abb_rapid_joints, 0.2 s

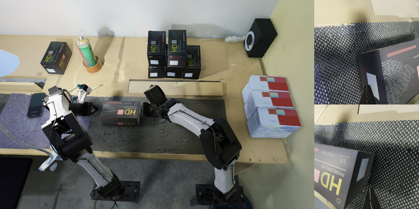R joints 42 112 81 -25 -6 38, 359 116 103, 35 46 -81, 18 -89 -43, 0. L joints 37 112 82 -58 39 44, 359 369 102, 40 -48 -78, -23 -88 42, 0. Camera -82 33 950, 49 3 -87, 4 -100 -1
T_ROB_R: MoveAbsJ [41.8,112.1,81.3,-24.5,-6.1,38.0], vmax, fine, tool0;
T_ROB_R: g_MoveTo 0.0;
T_ROB_L: MoveAbsJ [37.1,111.9,82.1,-57.9,38.7,43.8], vmax, fine, tool0;
T_ROB_L: g_MoveTo 0.0;

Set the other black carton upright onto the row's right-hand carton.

T_ROB_R: MoveAbsJ [42.5,116.3,78.5,-17.3,-6.1,38.1], vmax, fine, tool0;
T_ROB_L: MoveAbsJ [36.4,112.8,75.4,-49.1,39.0,41.6], vmax, fine, tool0;
